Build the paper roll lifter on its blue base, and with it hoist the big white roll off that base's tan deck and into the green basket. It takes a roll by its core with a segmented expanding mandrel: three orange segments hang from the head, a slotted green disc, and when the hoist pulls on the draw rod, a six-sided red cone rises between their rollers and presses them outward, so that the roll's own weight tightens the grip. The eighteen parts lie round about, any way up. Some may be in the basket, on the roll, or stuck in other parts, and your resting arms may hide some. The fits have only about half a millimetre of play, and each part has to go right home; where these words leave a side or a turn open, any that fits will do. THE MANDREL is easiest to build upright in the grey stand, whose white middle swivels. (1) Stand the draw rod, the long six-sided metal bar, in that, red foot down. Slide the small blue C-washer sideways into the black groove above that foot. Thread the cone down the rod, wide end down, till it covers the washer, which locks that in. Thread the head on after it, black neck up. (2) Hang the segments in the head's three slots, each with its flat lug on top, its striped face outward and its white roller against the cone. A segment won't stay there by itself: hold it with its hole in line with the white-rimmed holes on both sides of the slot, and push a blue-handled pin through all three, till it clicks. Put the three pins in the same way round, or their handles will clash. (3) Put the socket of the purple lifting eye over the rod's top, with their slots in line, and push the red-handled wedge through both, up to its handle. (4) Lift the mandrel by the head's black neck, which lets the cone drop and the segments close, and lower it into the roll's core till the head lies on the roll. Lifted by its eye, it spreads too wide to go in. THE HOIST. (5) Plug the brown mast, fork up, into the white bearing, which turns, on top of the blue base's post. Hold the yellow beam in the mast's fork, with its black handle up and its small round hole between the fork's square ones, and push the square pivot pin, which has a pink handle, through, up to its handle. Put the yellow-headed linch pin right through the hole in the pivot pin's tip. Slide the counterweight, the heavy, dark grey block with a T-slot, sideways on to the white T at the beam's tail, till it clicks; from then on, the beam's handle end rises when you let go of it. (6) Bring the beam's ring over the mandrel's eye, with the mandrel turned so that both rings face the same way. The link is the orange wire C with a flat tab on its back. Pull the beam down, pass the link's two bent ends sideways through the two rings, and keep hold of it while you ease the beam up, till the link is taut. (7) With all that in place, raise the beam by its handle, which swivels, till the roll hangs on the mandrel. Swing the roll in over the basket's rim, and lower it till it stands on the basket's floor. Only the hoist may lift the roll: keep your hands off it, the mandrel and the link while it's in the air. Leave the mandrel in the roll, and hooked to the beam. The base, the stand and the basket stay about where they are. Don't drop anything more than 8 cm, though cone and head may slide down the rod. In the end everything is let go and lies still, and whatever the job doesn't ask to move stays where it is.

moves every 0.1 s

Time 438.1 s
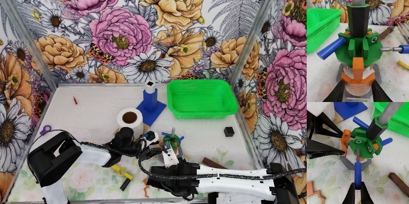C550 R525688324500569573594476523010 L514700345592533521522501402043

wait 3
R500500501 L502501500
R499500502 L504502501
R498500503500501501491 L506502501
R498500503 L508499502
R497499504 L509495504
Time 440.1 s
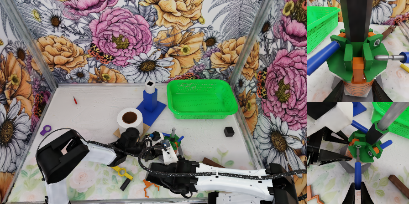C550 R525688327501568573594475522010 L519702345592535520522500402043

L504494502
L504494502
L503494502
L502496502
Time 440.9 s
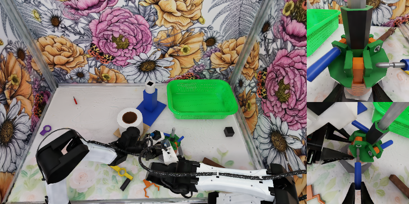C550 R525688326500569573595476522010 L520701346592533521521501402043

hold
R499500501
R498500502499498500491
R500500503
R501500503500499499491
hold
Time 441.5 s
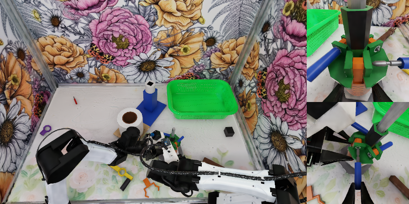C550 R525688327499569572595477523010 L520700346592533521521501402043

hold
R501502500
hold
hold
hold
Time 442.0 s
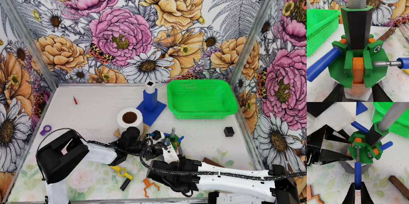C550 R525688327500569572594476523010 L520700346592533521522501402043

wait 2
R499500501
R499500501499500500491
R499500502
R499500502
R498500501
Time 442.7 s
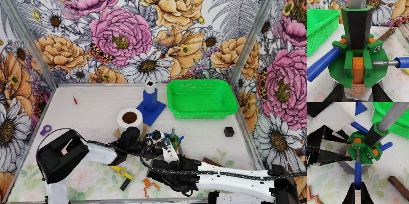C550 R525688328500569572594476523010 L520700346592533521522501402043

R498500501
R498500501
R498500501
R497499501
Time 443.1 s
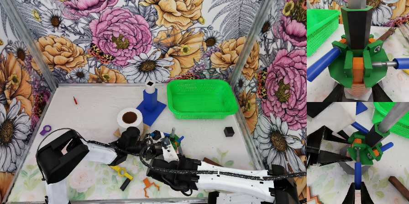C550 R525688328500569572594476523010 L520700346592533521522501402043

R497499502
R498498502
R498498503
R499498503
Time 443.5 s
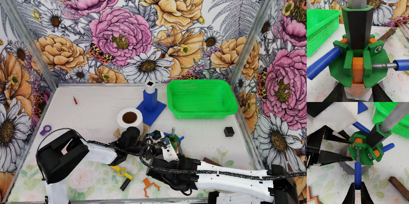C550 R525689328500570572594475524010 L520700346592533521522501403043

R499498503
R499498503
R499498502
R499498502
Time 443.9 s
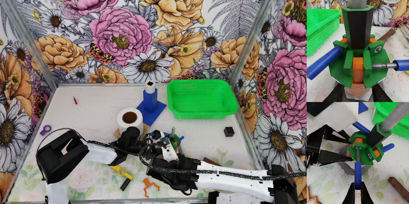C550 R525689329500570572594475524010 L520700346592533522523501403043

R499498502
R499498502
R499498502
R499498502
R499498502
R504500498500501499491
R509502493499502497491
R509501490498503498491
R510500489498505498491
R503497490498504500491
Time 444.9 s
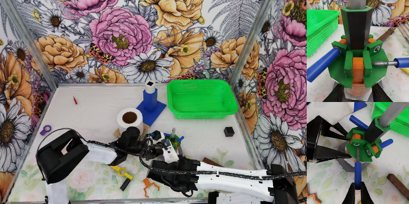C550 R526689327503571571594474523010 L520700346592533520521502402043

R497494492499504503491
R495493495500503504491
R498495497500503503491
R500496498
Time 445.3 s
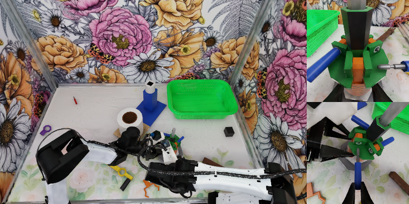C550 R525689325502571570595476521010 L520700346592533520521502402043

R500496498
R500496498
R499496498500500501491
R497496498
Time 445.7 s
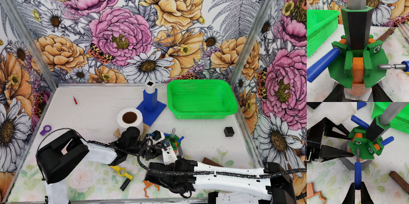C550 R525689325502571570595477521010 L520700346592533520521502402043

R497496501
R498497504
R501499506
R502500506500501499491
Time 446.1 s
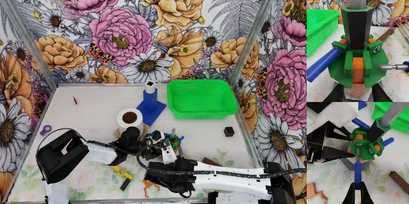C550 R525688326502571570595477520010 L520700346592533520521501402043

R501499505
R500499503
R499499502
R499499502
R499499502
R499499502
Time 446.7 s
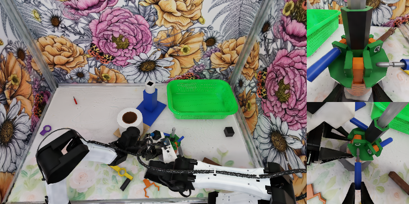C550 R525688326503571570595476520010 L520700346592533521521501402043

R499499502
R499499502
R499499501
hold
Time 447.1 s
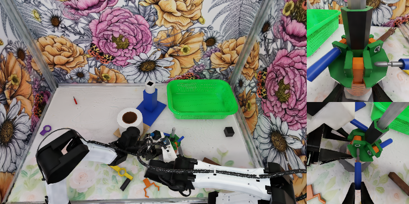C550 R525688327503571570595476520010 L520700346592533521522501402043

hold
hold
R498499501501499501491
R497499503
R498499503
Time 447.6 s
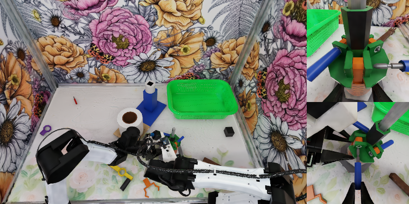C550 R524688327502571570595477520010 L520700346592533521522501402043

R501500503
R502501502
R502501501
R502501500
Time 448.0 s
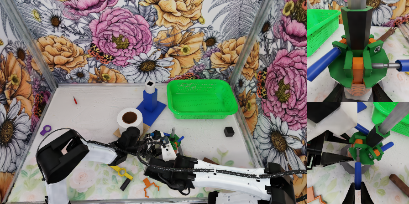C550 R524688328502571571595477520010 L520700346592533521522501402043

R502501499
R502501499
R502501499
R502501499
R502501499
R502502499
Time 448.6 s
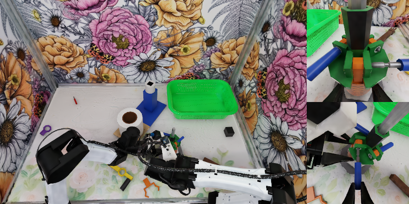C550 R524687328501571571595477521010 L520700346592533521522501402043

R502502499
R502502500
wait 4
R499501501
hold
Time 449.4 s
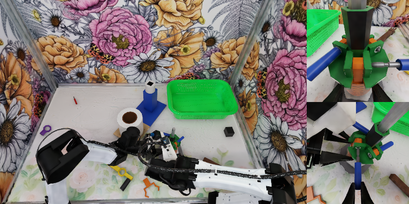C550 R524688328502571571595477521010 L520700346592533521522501402043

hold
R499501502
R500501502
R500501502
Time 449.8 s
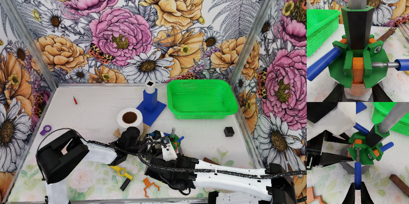C550 R524688328502571571595477520010 L520700346592533521522501402043

R499501502
R499501502
R499501502
R498501502
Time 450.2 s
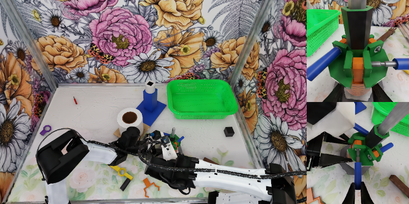C550 R524688329502570571595477520010 L520700346592533521522501402043

R499501502
R499501503
R499501502
hold
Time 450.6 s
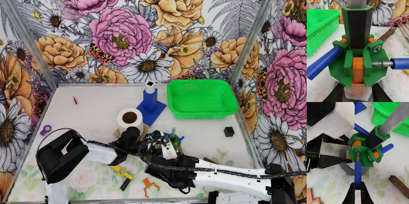C550 R524688329502571571595477521010 L520700346592533521522501402043

hold
hold
R499501502
R498501503
R498501503
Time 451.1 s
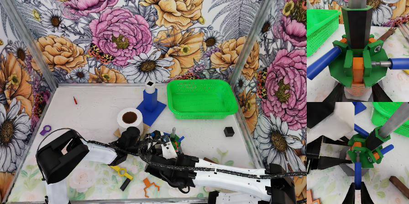C550 R524688330502570571595477520010 L520700346592533521522501402043

R498500503
R499500503
R499500503
R499501501
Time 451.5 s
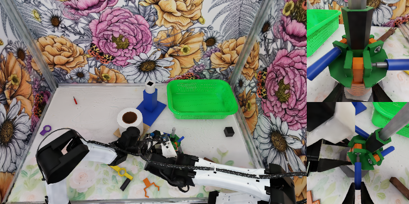C550 R524688331502571571595477521010 L520700346592533521522501402043

R500501500
R499501500
R498501500
R497500501
R497499501500500501491
R497498502
R498498502
R499498502
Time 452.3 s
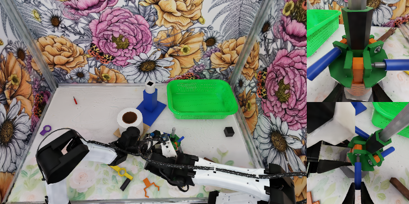C550 R524688331502571571595477521010 L520700346592533521522501402043

R500498501500501500491
R501499501
R502499500
R502500500500501499491
R502501500
R502502500499501499491
R501502499
R500501500
R500500500500500500491
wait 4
R499500501
R499500503
R499500504
R499500504
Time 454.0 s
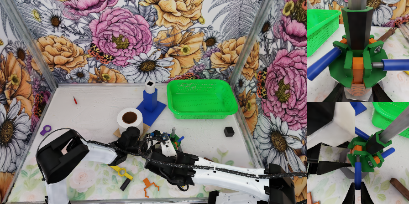C550 R524688332502571571595477521010 L520700346592533521522501402043

R499500505
R499500505
R499500504
R499500502
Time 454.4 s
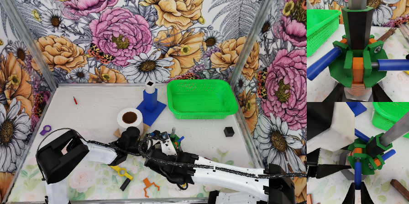C550 R524688333502571571595477520010 L520700346592533521522501402043

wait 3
R499499502
R499499504
R498499505
R498499506
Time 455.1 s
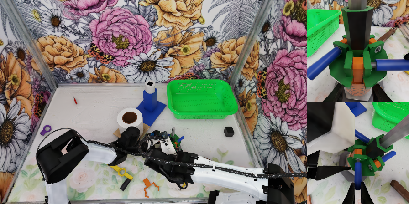C550 R523688333502570571595477521010 L520700346592533521522501402043

R498498506
R498498506
R498498506
R498498505
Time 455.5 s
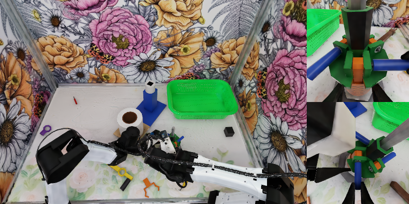C550 R523688334502571571595476521010 L520700346592533521522500403043

R499498504
R499498502
R499498502
R499498502
R499498502
R499498502
R498498503
R498497503501501502491
R498497503
R498496504
R498496504
R497496504
R498496504
R497496504
R497496504
R498496504
R498496504
R497496504
R497495504502501502491
R497494504502501503491
R495494504502501503491
R494494504502501504491
R494492504502501504491
R493491505503501504491
R495491505503501504491
R496491506503502503491
R498492506503502503491
R499493505503502502491
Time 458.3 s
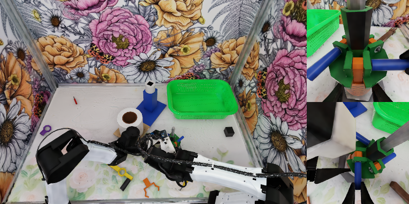C550 R523688335502571570595476521010 L520700346592533521522501402043

R500494505502502502491
R500496504502502501491
R500497504
R499498503501501501491
R497497503
R496497503501501503491
R495496504501500504491
R493494504502500504491
R495494504502501504491
R497494504502501503491
R496494504502501503491
R496494504502501503491
R496494504502501503491
R496494504502501503491
R497494504502501503491
R497494504502501503491
R497494504502501503491
R497495503502501503491
R498496502502500502491
R499497500501500501491 L499500501
R500498499
R501499498500500500491 L499499502
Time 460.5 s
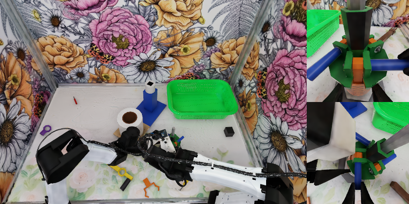C550 R523688335502571570595476521010 L520700346592533521522502402043

R501499498500500500524 L499499501499501500523
R501499498500500500524 L499499501499501500523
R501499498500500500518 L499499502499500500521
R501499498 L497497510500497499500
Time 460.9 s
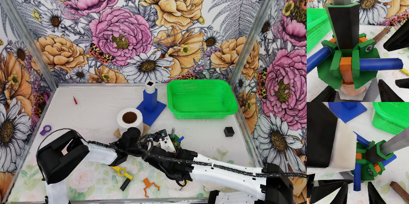C550 R523688335502571570595477521032 L521701343593534516517500401065

R501500497 L496496513501496499500
R501500497 L497496511501496499500
R501499498 L498496510501496499500
R502500499 L498496509501497499500
R502499499 L499496507501497499500
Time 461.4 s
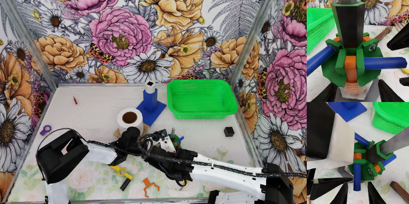C550 R523688335502571570595477521032 L520701344592534517518501402065

R502500499 L500496506
R502499499 L501496504
L501496503
L502496502
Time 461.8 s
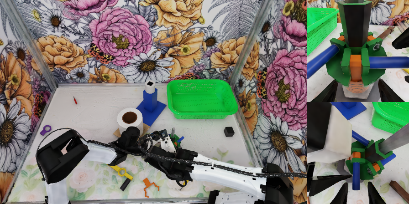C550 R524688335503572570595476520032 L520701345592534519520501402065

L502496501
L501497501
L501498500
hold
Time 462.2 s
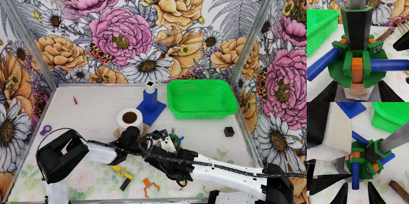C550 R524688335503572570595476520032 L520700346592533520520502402065

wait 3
R501498502502500500500 L492502495499501501500
R503497503503501499500 L484504490499502502500
R509498501502502496500 L478504489499502503500
R514501499500503493500 L476502487498502503500
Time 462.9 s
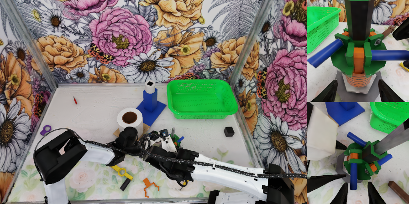C550 R525687335504571571595475519032 L517701345592534521522500402065

R509494495500502495500 L478498488499502503467
R501486492500501499500 L479500488498503504467
R498485489 L478503488497502506482
R501488487499500499500 L478506489495502507500
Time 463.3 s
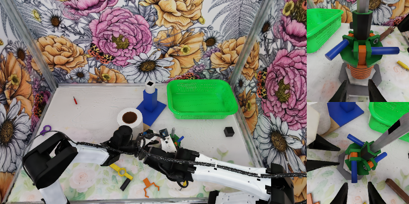C550 R524683333504570571595475520032 L512698345591535522523500403032

R505492485498501498500 L479500494496500508500
R507492485498501498500 L481494500497498508500
R502493486498501500500 L480491500497497509500
R498495487499500501500 L479488500496497509500
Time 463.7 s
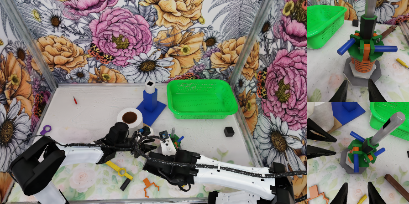C550 R523679328502571570595477521032 L507694346589539524526499403032

R499498491 L474486499495496511500
R501501495 L469487497493495513500
R504503499 L464486497493493515500
R503502500 L460486498494492516500
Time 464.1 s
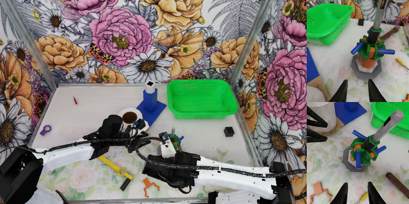C550 R523679326501572570595478521032 L501686348585545528532498405032

R502502500 L465492497494493515500
R502502500 L465494502496492514500
R502502500 L465494505497491514500
R501502500 L462489510498489513500
